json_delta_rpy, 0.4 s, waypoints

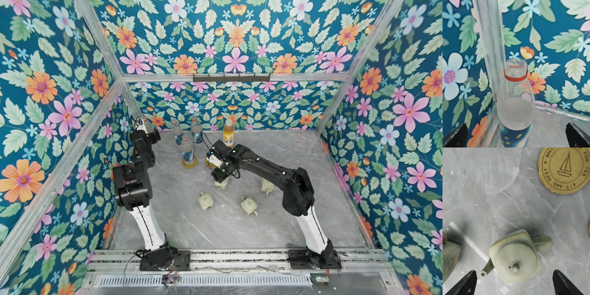R 346 75 114, 21 24 -95, 74 -67 0, 72. L 576 477 192, 94 29 -19, 29 -96 -1, 92. Camera -107 71 888, 63 0 -78, -1 -100 -1

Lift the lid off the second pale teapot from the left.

{"right": {"position": {"x": -2.7, "y": -4.1, "z": -29.7}, "rotation": {"roll": -3.1, "pitch": 2.4, "yaw": -0.2}, "grip": 0.78}, "left": {"position": {"x": -0.1, "y": 0.0, "z": -0.3}}}
